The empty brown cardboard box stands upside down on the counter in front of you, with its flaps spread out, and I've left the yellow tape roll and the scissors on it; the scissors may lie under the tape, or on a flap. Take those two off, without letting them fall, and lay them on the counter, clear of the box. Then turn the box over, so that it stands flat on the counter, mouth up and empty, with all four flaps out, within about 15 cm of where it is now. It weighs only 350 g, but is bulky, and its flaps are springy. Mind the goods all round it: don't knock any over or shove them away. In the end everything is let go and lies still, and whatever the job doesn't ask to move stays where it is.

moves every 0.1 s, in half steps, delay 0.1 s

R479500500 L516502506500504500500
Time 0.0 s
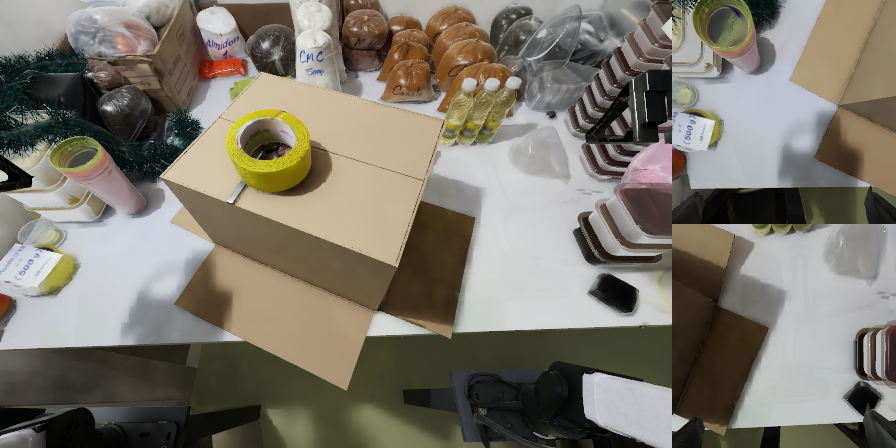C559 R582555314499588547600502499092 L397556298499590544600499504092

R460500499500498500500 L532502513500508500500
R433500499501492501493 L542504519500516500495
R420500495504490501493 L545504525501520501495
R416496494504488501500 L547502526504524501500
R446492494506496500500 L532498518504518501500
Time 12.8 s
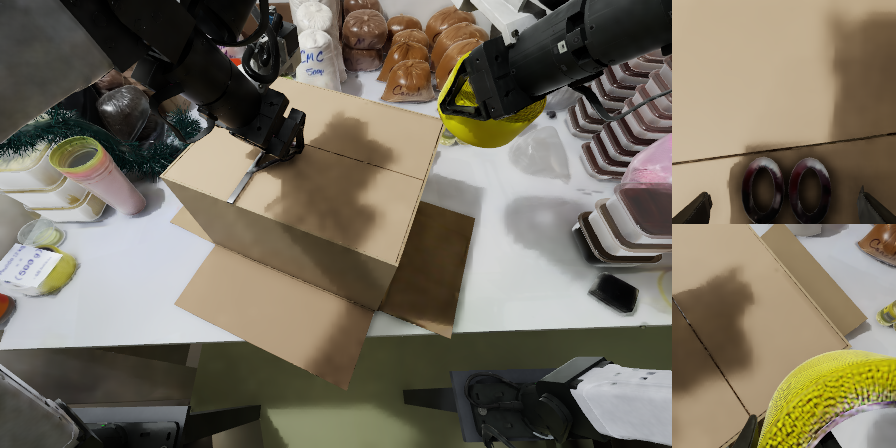C559 R532551325468578554586501551028 L472569331524588541586500450083

R575516498491510498490 L497526497
R554512494494506500490 L497522494
R551514495494506500490 L497518494
R559520494494506500490 L497516494
R575526498492510500490 L495516493
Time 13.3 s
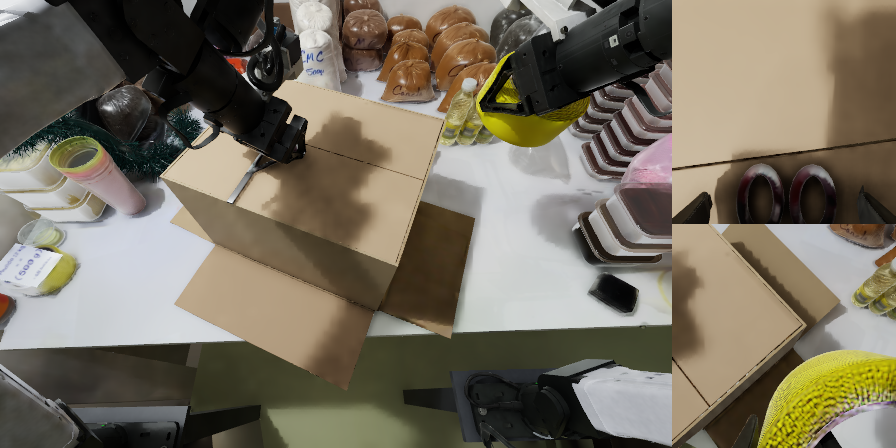C559 R546552327475580554591500542028 L472573332523589540586500450083

R554524494493506502490 L495512493
R547530496493504502490 L494510492
R551538495493506502490 L492512490
R564544498493510502490 L492516490
R545534498496506502490 L492516490
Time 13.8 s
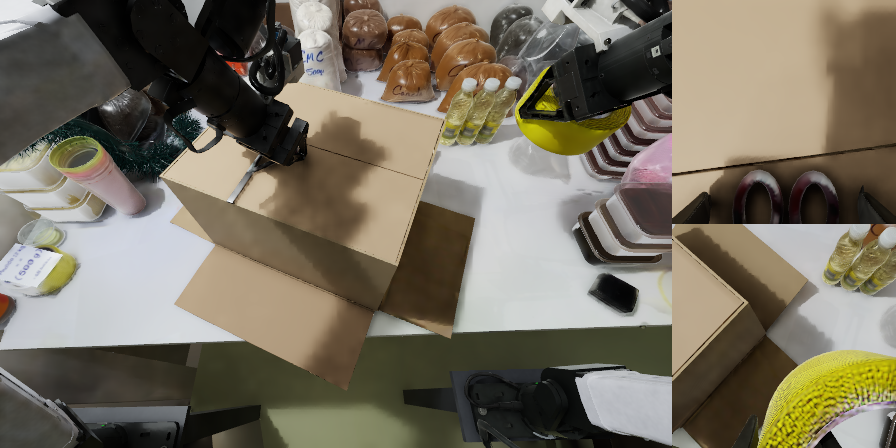C559 R561557329482583553595500531028 L473574332524588541586500450083

R538540500496506502490 L492516490499504501461
R538550500494508503490 L494516489499504501461
R550564499493512505490 L491516486497504503483
R535552497494508503490 L489516488496504504485
R527556494494508503490 L491504489494504503485
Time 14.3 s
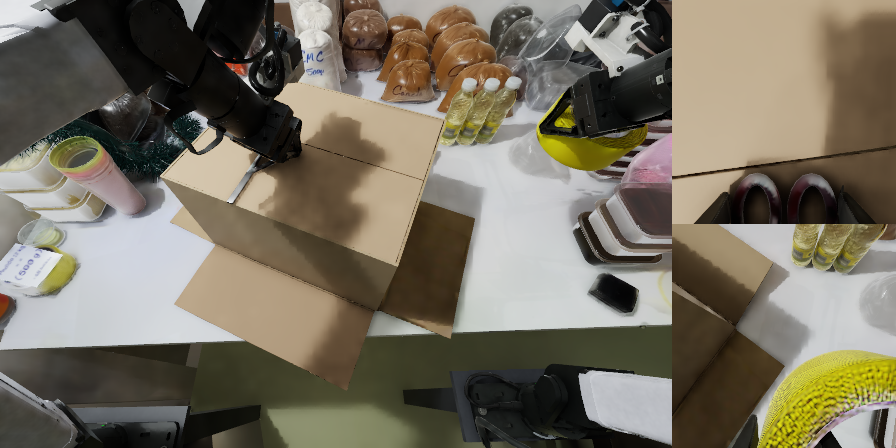C559 R574565330489585552598500520028 L473574332525587542586500449060

R524566497496510502490 L492488490496502502485
R531582496493514502490 L494474492
R525566490492512503490 L497472497
R519568488492514503490 L487454502
R517576494494518503490 L475438501504498496490
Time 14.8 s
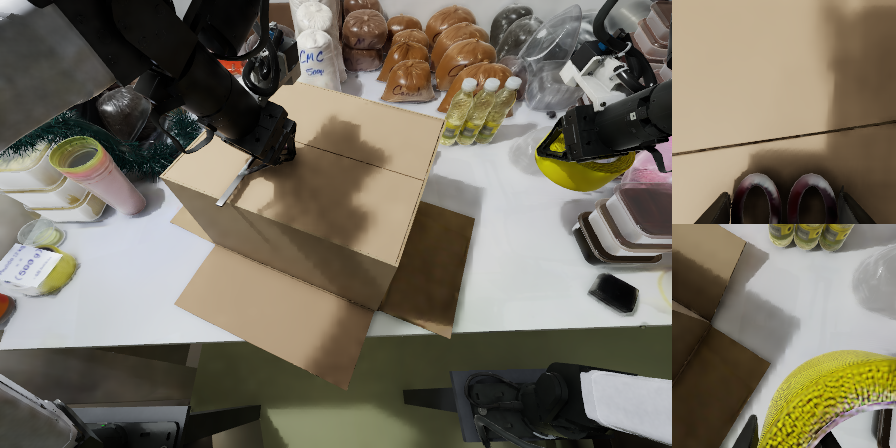C559 R580577331493586551599500514028 L471572329523589539586501448060

R517594491492522503490 L466424499504496496490
R513574485490518505490 L472434507508496494490
R511572485490520505490 L456456504508494494490
R507580490493520505490 L437474489504492496490
R504598487490522505490 L417474479504490496490
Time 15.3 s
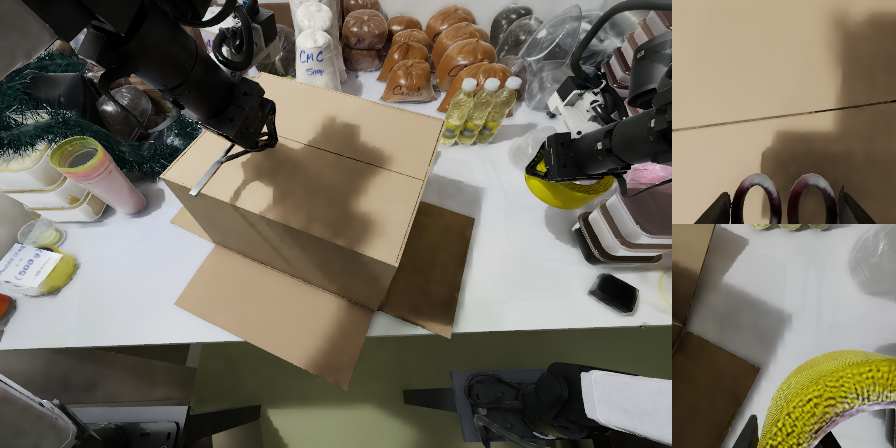C559 R583590332498586550600500504028 L464565328521590538587501451060

R502586483487518505490 L434464481508492494490
R501584484487516505490 L438462479510494492490
R496586486492512503490 L434472478508492494490
R495596485490510505490 L421478474507490495490
R491580481487508505490 L443476483507494495490
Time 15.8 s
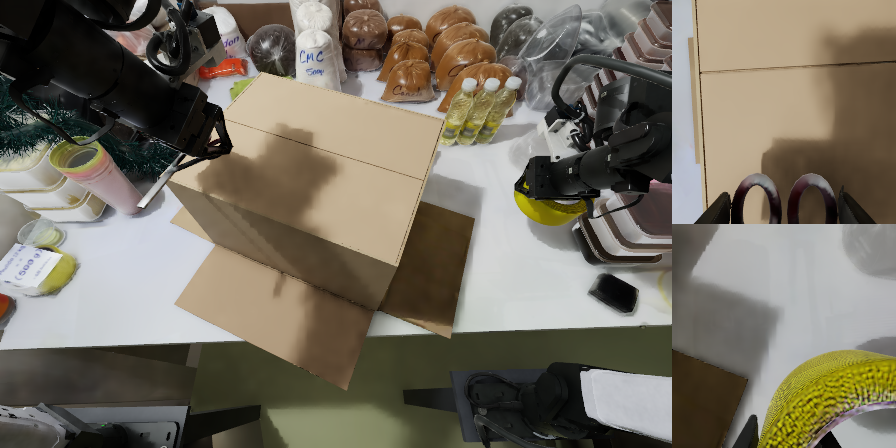C559 R585603332502587550600500495028 L449564323518590539591501458060

R488578481487504505490 L458474487508498494490
R488572486492502503490 L468480487505500494490
R488576484492502503490 L467484489505500494490
R488564478489502503490 L477482493507500495490
R488556478492500503490 L488480495507502495490
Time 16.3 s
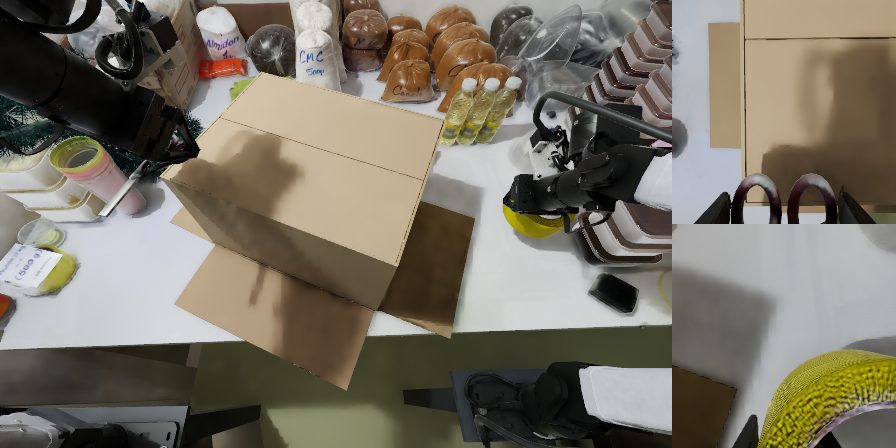C559 R585613332503588548600501492028 L440563320517590540592501461060

R488550484494500503490 L497480497507502495490
R486552482492500503490 L497482497507502495490
R485552478490500505490 L496482499507500495490
R486546479492500503490 L496482499507500495490
R486544479492500503490 L497484500506500497490
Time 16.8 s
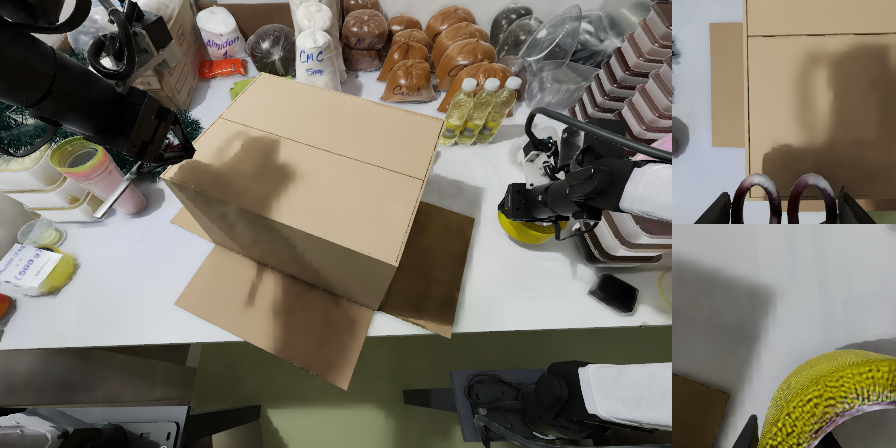C559 R585618332503588548600501492028 L439562320517589541592501460060

R488544481492500503490 L499490499
R486546479492500503490 L500496500
R486540479492500503532
R486534479492500503532
R486530479492500503525
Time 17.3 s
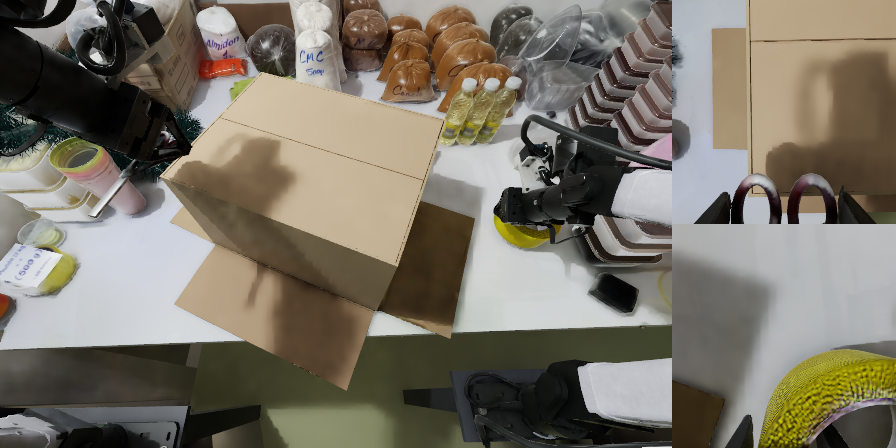C559 R585621332504587549600500492046 L439561320518589543592500460060

R485532478490500505500
R485532478490500505500
R485532478490500505500
R488530478490500505500
R491520483493500505500
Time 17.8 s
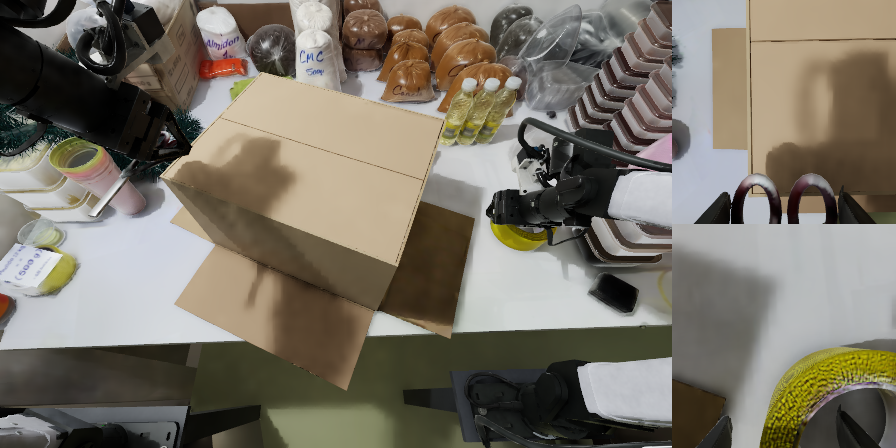C559 R584623331503588547600500492059 L439560320518589543592500460060

R494510492
R496504496
hold
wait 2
R497478500 L480498495
R497456500 L460498488
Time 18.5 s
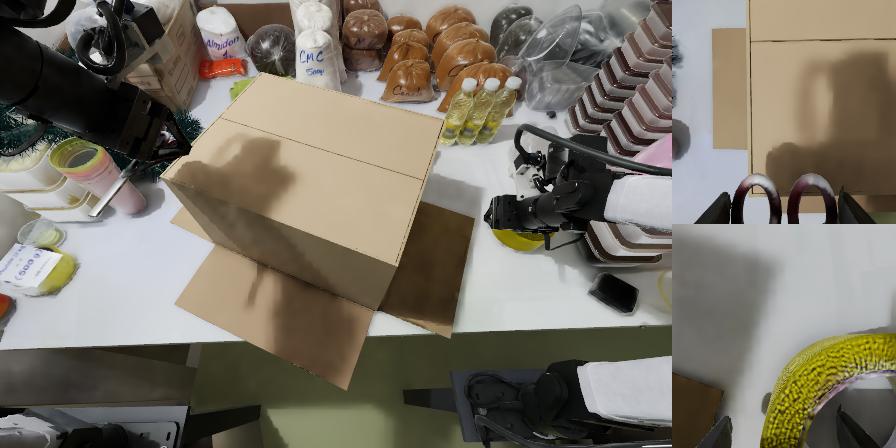C559 R584625329503589545600501491059 L439560320518588543592500460060

R499432507507502507500 L437504478500498500490
R500412518518506513500 L429514471
R500398527525510517500 L426520471496502499490
R503414527522510514500 L454520480
R502430521522512517500 L456526480496504499490
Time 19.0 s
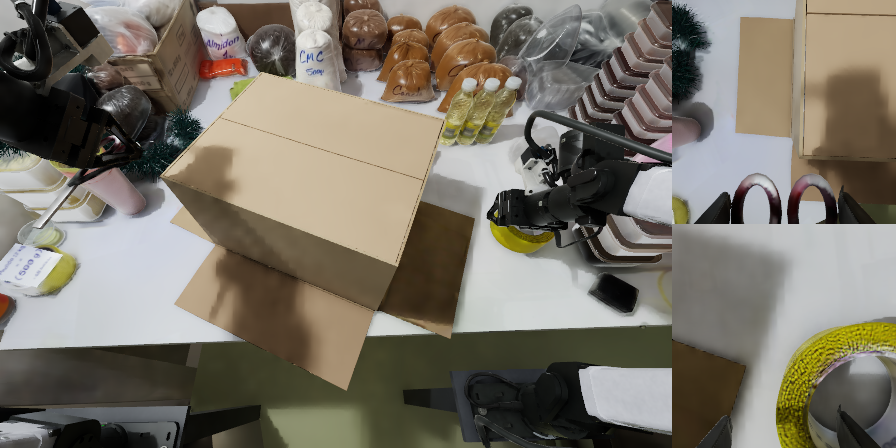C559 R582617327498590544599507490059 L424559316516587546594501465060

R499440516520514523500 L449534476496504499490
R498440511521514527500 L433540472496500499490
R498448509518512522500 L454530480
R493454505517510523494 L461540481496504499490
R489458501514512526494 L458550481497504497490
